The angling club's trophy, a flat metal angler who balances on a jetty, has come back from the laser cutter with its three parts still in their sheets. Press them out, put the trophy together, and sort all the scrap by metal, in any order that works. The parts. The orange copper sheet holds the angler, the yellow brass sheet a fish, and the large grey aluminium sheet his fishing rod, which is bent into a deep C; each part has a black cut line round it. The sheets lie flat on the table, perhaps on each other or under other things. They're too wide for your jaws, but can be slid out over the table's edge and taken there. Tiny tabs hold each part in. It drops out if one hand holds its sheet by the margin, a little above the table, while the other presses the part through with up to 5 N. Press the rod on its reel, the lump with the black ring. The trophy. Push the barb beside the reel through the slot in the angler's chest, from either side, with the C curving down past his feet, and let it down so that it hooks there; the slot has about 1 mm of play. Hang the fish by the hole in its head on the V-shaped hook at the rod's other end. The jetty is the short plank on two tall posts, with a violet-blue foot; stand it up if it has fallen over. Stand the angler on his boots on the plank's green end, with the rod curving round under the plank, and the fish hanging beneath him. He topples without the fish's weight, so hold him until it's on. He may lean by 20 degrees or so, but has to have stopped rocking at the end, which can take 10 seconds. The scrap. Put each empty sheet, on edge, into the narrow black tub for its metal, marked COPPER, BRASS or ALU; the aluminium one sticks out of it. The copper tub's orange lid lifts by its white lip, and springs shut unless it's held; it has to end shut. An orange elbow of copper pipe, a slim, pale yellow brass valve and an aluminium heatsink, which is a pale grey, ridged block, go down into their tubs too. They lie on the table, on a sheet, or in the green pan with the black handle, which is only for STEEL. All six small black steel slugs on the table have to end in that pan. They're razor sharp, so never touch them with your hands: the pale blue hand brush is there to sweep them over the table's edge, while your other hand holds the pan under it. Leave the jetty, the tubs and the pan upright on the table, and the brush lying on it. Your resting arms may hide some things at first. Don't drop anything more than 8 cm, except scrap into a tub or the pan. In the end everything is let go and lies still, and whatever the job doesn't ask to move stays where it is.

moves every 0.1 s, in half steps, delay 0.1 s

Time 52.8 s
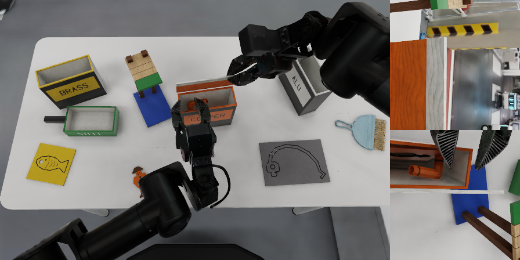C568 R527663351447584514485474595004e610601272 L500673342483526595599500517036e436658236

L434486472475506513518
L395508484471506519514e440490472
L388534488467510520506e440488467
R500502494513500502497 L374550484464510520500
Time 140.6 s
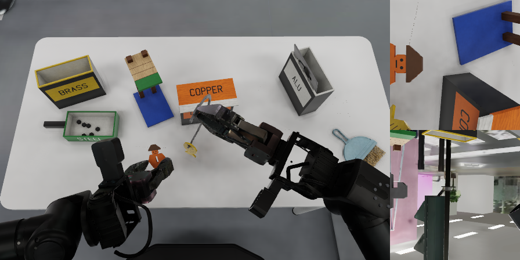C568 R506638317413500549500400499035e606647214 L482683303524571566594467501050e386621236

L539428488558524501490
L535428486558524503490
L534428484560524507490
L527434485559522511490e501510473
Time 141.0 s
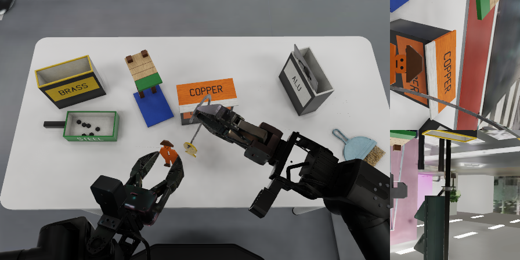C568 R506638317413500549500400499035e606647214 L491665302538534586592475469050e385622230

L525434487560520512490e502510480
L523452509545512509490
L530472530529508507490
L530480542517504504490
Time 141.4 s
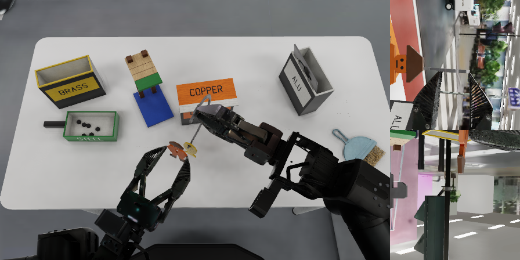C568 R506638317413500549500400499035e606647214 L497653301548505588588497452050e386624228

L523490546507502502490
L513494528
L503496513
L501498504
